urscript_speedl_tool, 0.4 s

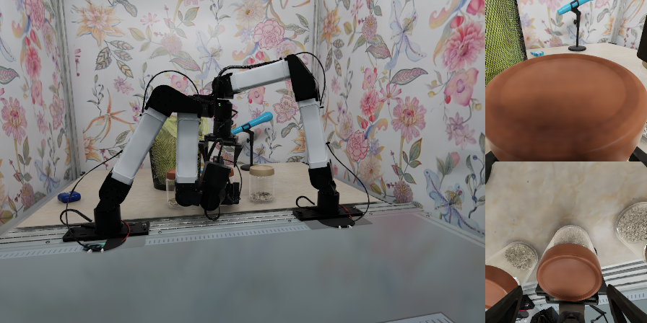R -74 193 985, -7 100 2, 99 8 -14, 95. L -72 284 978, 9 12 99, 100 1 -9, 86. Camera 331, 0 19 98, 100 0 0

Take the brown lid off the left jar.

speedl(in_tool([0.000, -0.001, 0.022, -0.08, -0.01, 0.00]), a=5) # right
rq_move(0) # right
speedl(in_tool([0.000, 0.000, 0.000, 0.00, 0.00, 0.00]), a=5) # left
rq_move(63) # left
